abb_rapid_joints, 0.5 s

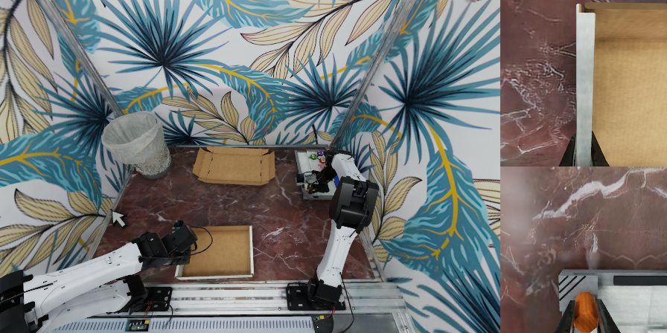R joints -15 129 107 -71 -17 -105, 419 -364 45, 1 29 -96, 100 -2 1, 20. L joints -51 64 33 -51 -11 -53, 136 185 37, 22 1 -98, 3 -100 0, 9. Camera -38 -64 798, 62 -1 -78, -1 -100 1
T_ROB_R: MoveAbsJ [-14.8,128.5,107.0,-71.2,-16.6,-104.6], vmax, fine, tool0;
T_ROB_R: g_MoveTo 19.9;
T_ROB_L: MoveAbsJ [-51.2,63.6,32.9,-50.8,-10.8,-52.9], vmax, fine, tool0;
T_ROB_L: g_MoveTo 8.8;

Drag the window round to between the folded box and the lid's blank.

T_ROB_R: MoveAbsJ [-14.7,130.2,107.6,-70.7,-16.5,-104.5], vmax, fine, tool0;
T_ROB_R: g_MoveTo 0.0;
T_ROB_L: MoveAbsJ [-51.1,63.2,32.2,-50.5,-10.2,-52.1], vmax, fine, tool0;
T_ROB_L: g_MoveTo 0.0;
